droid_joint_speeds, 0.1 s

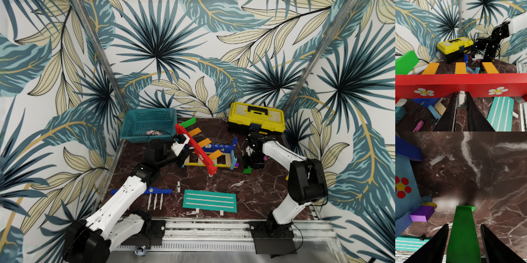R joints 11 99 67 -57 0 11, 298 -246 67, 1 0 -100, 0 -100 0, 59. L joints -24 58 43 -2 29 9, 284 88 274, 56 -78 -27, -81 -58 0, 17. Camera -114 68 893, 63 -1 -78, 0 -100 2

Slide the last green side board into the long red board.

[-0.01, 0.01, -0.03, 0.03, 0.00, -0.01, 0.36, 0.00, 0.00, 0.00, 0.00, 0.00, 0.00, 1.00]
